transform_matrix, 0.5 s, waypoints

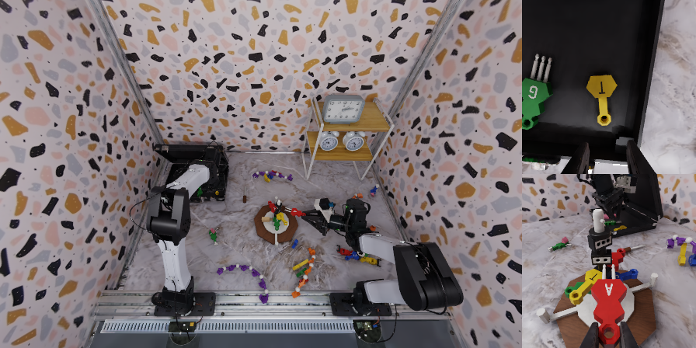R 280 -128 131, 37 90 -25, 92 -39 -2, 15. L 454 249 69, 33 2 -94, 12 -99 2, 32. Camera -129 62 879, 64 -2 -77, 0 -100 2
right matrix: 0.117 0.922 0.368 0.280 0.220 -0.386 0.896 -0.128 0.968 -0.024 -0.248 0.131; gripper: 0.015
left matrix: 0.935 0.124 0.331 0.454 0.125 -0.992 0.019 0.249 0.331 0.023 -0.943 0.069; gripper: 0.032

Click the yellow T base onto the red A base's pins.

right matrix: 0.102 0.934 0.341 0.273 0.229 -0.356 0.906 -0.125 0.968 -0.015 -0.250 0.123; gripper: 0.000
left matrix: 0.942 0.148 0.300 0.447 0.140 -0.989 0.049 0.257 0.304 -0.004 -0.953 0.065
